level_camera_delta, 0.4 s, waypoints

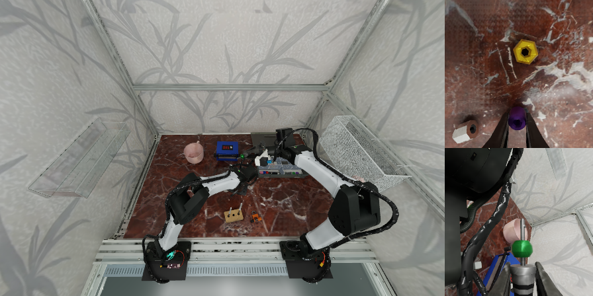R 110 540 402, -96 26 7, -19 -83 53, 24. L 77 780 327, 5 97 22, 96 1 -29, 17. Camera 798, -1 77 63, 100 1 0

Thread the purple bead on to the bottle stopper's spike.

R502499501500501500476 L482442496507499487483
